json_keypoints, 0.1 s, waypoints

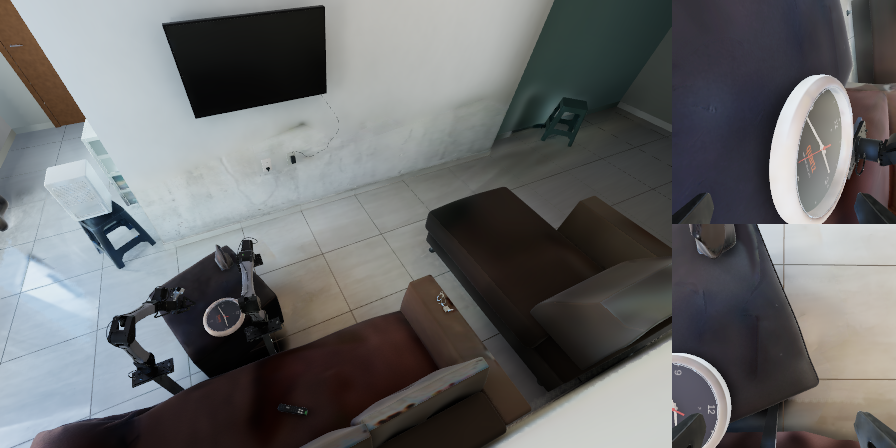R 267 -352 302, 45 2 -89, 1 -100 -2, 92. L 270 52 96, -1 -80 -59, -27 -57 78, 87. Camera -919 -391 1834, 62 -27 -74, -40 -92 0
{"right": {"points": [213.6, -354.5, 408.9, 267.1, -295.9, 302.9, 267.8, -407.9, 300.6]}, "left": {"points": [271.0, 148.9, 167.7, 255.6, 22.0, 137.6, 284.4, 82.9, 54.9]}}

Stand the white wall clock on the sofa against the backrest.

{"left": {"points": [235.9, 143.5, 110.2, 203.3, 16.8, 120.2, 214.6, 50.4, 20.3]}}
